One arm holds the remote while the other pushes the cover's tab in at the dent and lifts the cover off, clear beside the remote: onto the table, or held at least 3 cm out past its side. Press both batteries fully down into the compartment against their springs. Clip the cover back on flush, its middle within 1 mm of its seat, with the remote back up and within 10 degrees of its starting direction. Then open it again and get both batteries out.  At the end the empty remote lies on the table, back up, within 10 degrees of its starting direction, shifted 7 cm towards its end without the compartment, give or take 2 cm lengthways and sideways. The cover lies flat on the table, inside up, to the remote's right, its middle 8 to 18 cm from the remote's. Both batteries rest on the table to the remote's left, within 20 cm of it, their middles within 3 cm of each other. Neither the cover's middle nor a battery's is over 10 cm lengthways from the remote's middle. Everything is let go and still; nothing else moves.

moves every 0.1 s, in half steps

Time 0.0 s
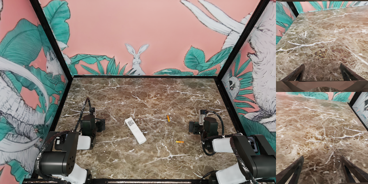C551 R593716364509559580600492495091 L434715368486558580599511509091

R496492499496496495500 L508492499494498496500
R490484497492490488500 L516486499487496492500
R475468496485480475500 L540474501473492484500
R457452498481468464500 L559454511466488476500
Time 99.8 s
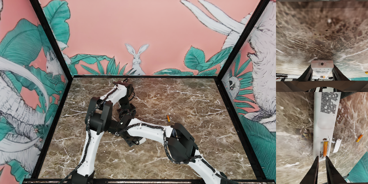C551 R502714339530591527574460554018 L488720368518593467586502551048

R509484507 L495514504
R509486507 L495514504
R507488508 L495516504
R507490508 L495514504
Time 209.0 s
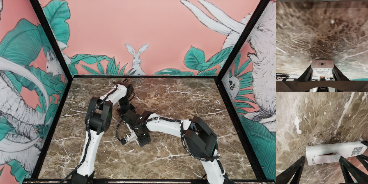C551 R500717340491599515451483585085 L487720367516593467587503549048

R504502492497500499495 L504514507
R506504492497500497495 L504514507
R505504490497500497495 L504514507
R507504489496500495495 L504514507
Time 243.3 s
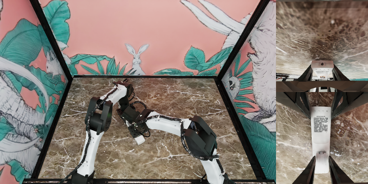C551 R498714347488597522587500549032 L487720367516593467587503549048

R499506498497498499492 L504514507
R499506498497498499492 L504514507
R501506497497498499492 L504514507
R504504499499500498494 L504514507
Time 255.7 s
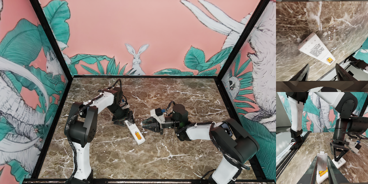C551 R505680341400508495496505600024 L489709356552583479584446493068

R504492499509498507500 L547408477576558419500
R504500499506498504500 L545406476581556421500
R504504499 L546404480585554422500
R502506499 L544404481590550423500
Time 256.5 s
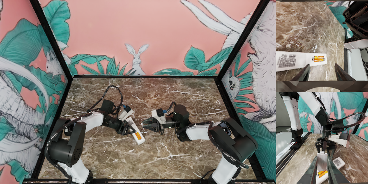C551 R505679341400506494495502600024 L494702345584555496536440428064

L536392481609534429500
L534392482606530434500
L532388483606526438500
L529392486592522447500
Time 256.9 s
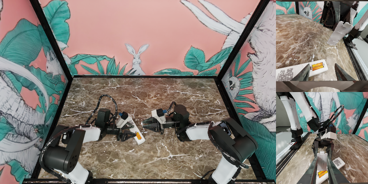C551 R505679341400505494495502600024 L497699341595530508517470406064

L523394488578520456500
L520404491558518467500
L515426488540518476500
L512444485524518483500
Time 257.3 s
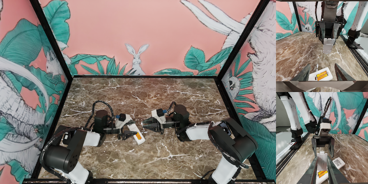C551 R505679341400505494495502600024 L499691342598516512514492401064

L511458482517516488500
L508462480514516491500
L508466480512516492500
L506470481508514493500
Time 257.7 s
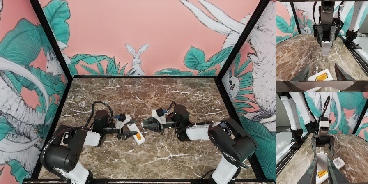C551 R505679341400505494495502600024 L499689341599514509510494401064

L504472488509510495500
L504478492507506496500
L502484499506502498500
L501494502
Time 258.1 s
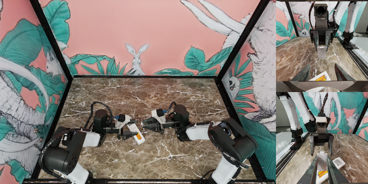C551 R505679341400506494495502600024 L500686339599511505506498400064

L499498504
L499500504
L499500504
L499500504
L499500504
L499500504
L501502504
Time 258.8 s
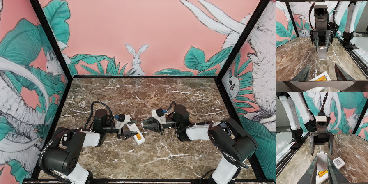C551 R505679341400506494495502600024 L500686339599511505506498400064

hold
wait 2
L505502502500500500495
L511502502500500500495
L524504502500500500492
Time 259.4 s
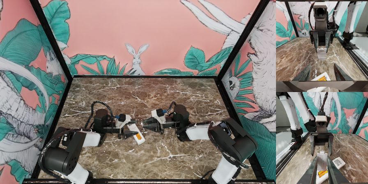C551 R505679341400506494495502600024 L501686339599511505505498400058

L533506503500498500494
L536510507498498501493
L536510511498496501495
L528508514
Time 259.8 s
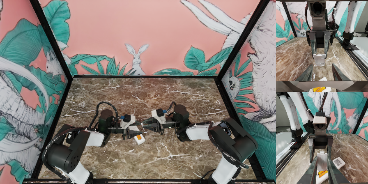C551 R505679341400506494495502600024 L507686338599512503504498400050

L519506512
L510506511
L504506511
L503506508
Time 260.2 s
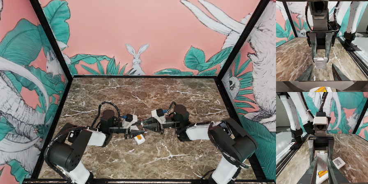C551 R505679341400506494495502600024 L508686339599512505505498400050

L502506506
L502506506
L502506506
L501506504
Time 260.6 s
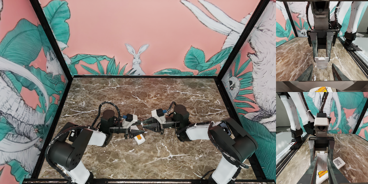C551 R505679341400506494495502600024 L508687340599512505506497400050

hold
hold
hold
hold
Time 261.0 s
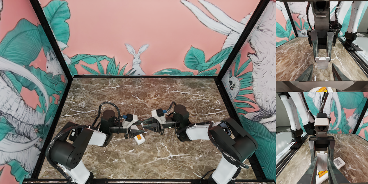C551 R505679341400506494495502600024 L509687340599511506506498400050

hold
hold
L499500498500500500495
L499500498500500500495
L499500498500500500492
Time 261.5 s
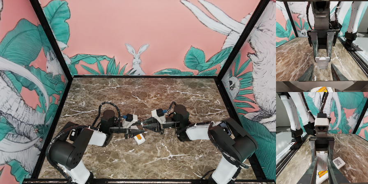C551 R505679341400506494495502600024 L509687340599511506506498400044

L499500498500500500492
L499500498500500500492
L499500498500500500492
L499500498500500500492
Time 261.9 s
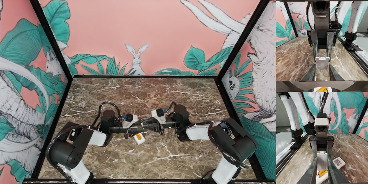C551 R505679341400506494495502600024 L509687340599511506506498400033

L499500498500500500492
L499500498500500500492
L499502498500500500492
L499502498500500500492
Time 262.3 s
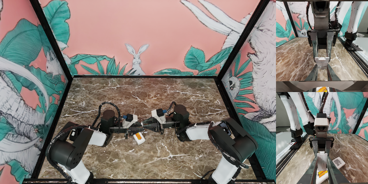C551 R505679341400506495495502600024 L509687340599511506506498400025

L499500498500500500492
L499500498500500500495
L499502498500500500495
L499502498500500500506
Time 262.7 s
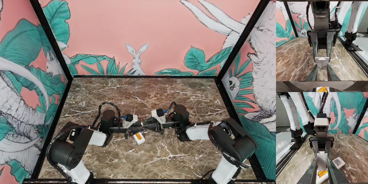C551 R505679341400506495495502600024 L509687340599511506506498400024

hold
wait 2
R500500500500500500527
R500500500500500500527
R500500500500500500516
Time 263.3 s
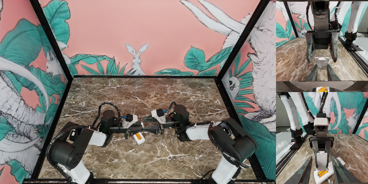C551 R505679341400506495495502600050 L509687340599511506506499400024

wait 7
R511498501
R523498500
R549498502 L482500498
R571496497 L463498498
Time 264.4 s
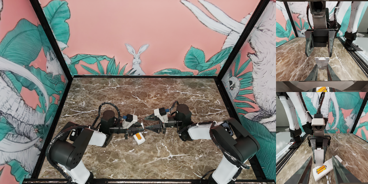C551 R510679343400506498498502600050 L508688340599512506506497400024

R560500490502494495500 L470498498491502505500
R537506485504492488500 L481492500487502506500
R526520483508488474507 L503496501473504514500
R529532486512488462507 L510500511458502521500
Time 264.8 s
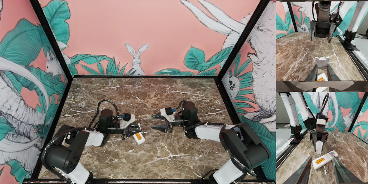C551 R517679344401512498498497600055 L505690340598518505508486401024

R540540495516486448509 L515504518443498530500
R552554492517488439506 L513514519431492539500
R561570485514486430509 L511524513423486546500
R566578477514484423506 L508534510418480550500
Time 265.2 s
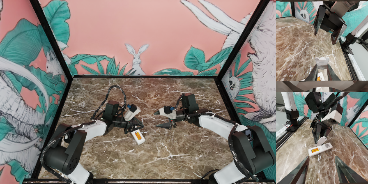C551 R521680348406533499493484599064 L508689344595531501513463408024

R569578474511480422509 L505544509415474553500
R569582474507478423506 L503550509413470555500
R572582477505478422509 L503546509414466557500
R573576479506478424507 L502538512418462556500
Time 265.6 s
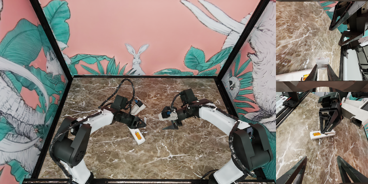C551 R531689349426567499478477595077 L511695348583555494539435434024

R574566483506476424510 L501536510422458556500
R571562484506474424506 L499534509425454558500
R564558484503474429508 L499534509426452561500
R564554484500476432505 L497532510430448562500
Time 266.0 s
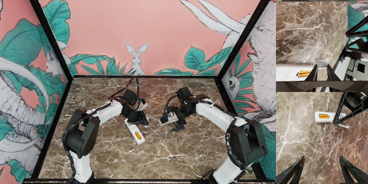C551 R539696349452588499461479590088 L514700352568572487566432468024

R555544483496480446505 L495530510433446563500
R545534484494484458500 L491530505436442566500
R531524481492490471500 L491530505439440568500
R519516481492492482500 L491530503442438571500
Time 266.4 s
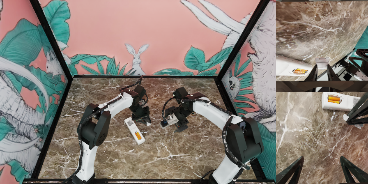C551 R545700350469595500452485586090 L517705356549585480587450504025

R511512482490494489500 L490534501446436571500
R506510481489496491500 L488540502450436575500
R504508482489496493500 L485552499458440567500
R504508482487498494500 L482560496463446564500
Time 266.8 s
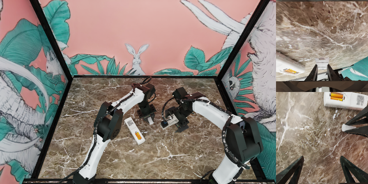C551 R545700350471596498451487586090 L521712361531592475591479535025

R502508482490498495500 L474558486471460550500
R502506487492498496500 L475548488477470538500
R501502491 L475528483484482527500
L481510488489488517500
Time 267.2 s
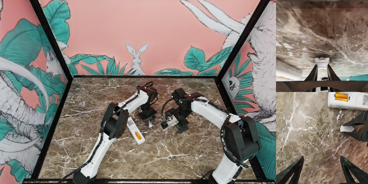C551 R546701348473596494450491586090 L519721361520593471588496548025

L483500489493494511500
L485500486493496511500
L485500486493496511500
L485500486493498511500
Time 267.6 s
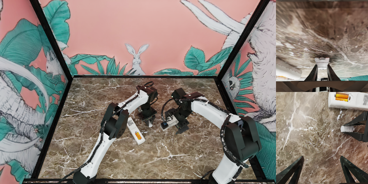C551 R546701347473596494450491586090 L519721361520594471587497550025

L485500486493498509500
L487500486493498509500
L490500491494498506500
L494500494
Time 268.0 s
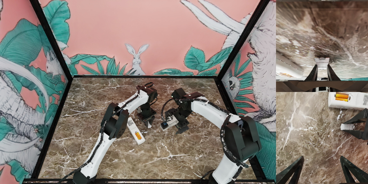C551 R546701347473596494450491586090 L518721360517593468586501550025

hold
hold
hold
hold
hold
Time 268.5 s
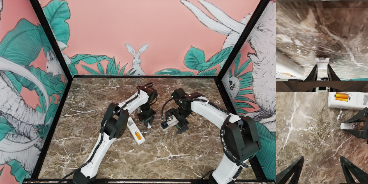C551 R546701347473596494450491586090 L517721359516593468586503551025

L503500503502500499514
L503500503501500497514
L503500503501502497514
L503500501501500497505
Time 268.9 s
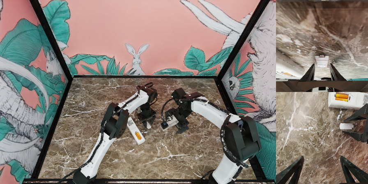C551 R546701348473596494450491586090 L517721359516593468586502551040

hold
hold
hold
hold
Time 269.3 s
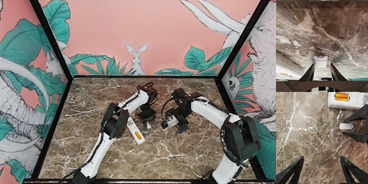C551 R546701348473596494450491586090 L518721360517593469586501551042

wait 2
L499488496
L499476496
R487500498 L499468496
R475502494501502497500 L499460496
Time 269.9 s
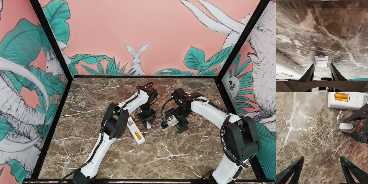C551 R545701348473596494449491586090 L517720359516593468586502551042

R442504486506502492500 L498444501503502501508
R419506481506506487500 L495430504504502501508
R395506477509510484500 L470430506507502502514
R387506480511514482500 L443438507508502506510
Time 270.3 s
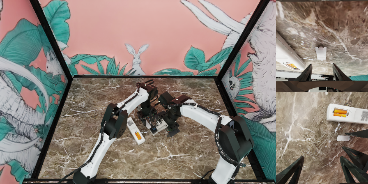C551 R531702343479598496445492583090 L517715360516593468587502550056

R383508481512518479500 L404450510513502508517
R383508481514520478500 L372456523520502510513
R396508481514522478500 L362466535524502509515
R413508479512522479500 L374476546529506505509
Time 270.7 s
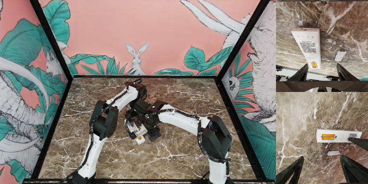C551 R508703339487599504445490583090 L498712360511595471585506552076

R442506486509520482500 L408486540527508504506
R468504492505518484500 L437490532522510503500
R495504498502514489500 L469486528517508500500
R508502499501512491500 L486482522515508499500
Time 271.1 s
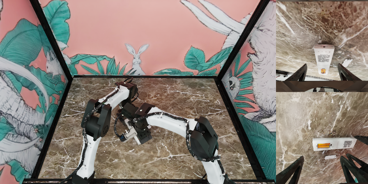C551 R500704338493599507449490585090 L489713362509596475586505550079

R512502498500508494500 L493478515513506500500
R509502497500506494500 L492478513511504501500
R508502497501504496500 L491478510511502501500
R505502496 L493476509509502501500
